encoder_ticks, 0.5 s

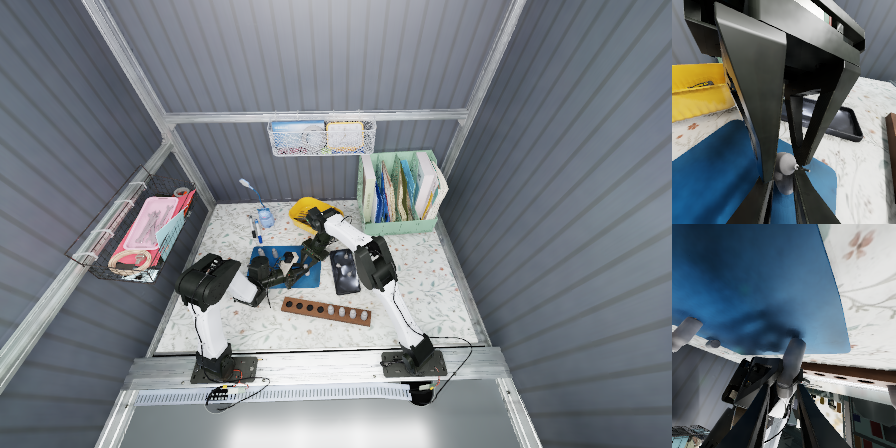R joints 35 140 125 -73 -37 69, 341 53 73, -33 51 -79, -60 -76 -24, 27. L joints -20 115 29 63 42 12, 336 61 49, 43 -87 -26, -89 -46 7, 20. Camera -130 -60 892, 63 -1 -77, -3 -100 -1
2445,3640,3465,1219,1629,2833,27,1825,3354,2383,2770,2529,2183,20

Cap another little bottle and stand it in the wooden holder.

2452,3622,3449,1226,1644,2832,28,1825,3354,2383,2769,2528,2183,15
